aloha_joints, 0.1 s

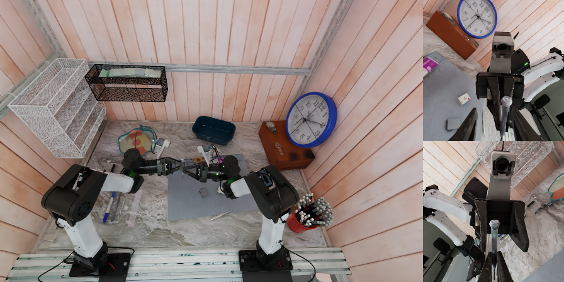R joints 27 107 39 74 -60 51, 297 6 188, 7 100 5, 69 -1 -72, 6. L joints -20 106 42 68 66 -53, 318 23 194, 6 -100 2, -65 -2 76, 41. Camera -105 -59 853, 64 -5 -77, -3 -100 4
[-0.350, 1.844, 0.731, 1.192, 1.158, -0.927, 0.45, 0.464, 1.874, 0.682, 1.292, -1.040, 0.891, 0.07]

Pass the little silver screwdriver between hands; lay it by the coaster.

[-0.354, 1.840, 0.732, 1.248, 1.145, -0.931, 0.45, 0.465, 1.871, 0.685, 1.271, -1.033, 0.881, 0.00]
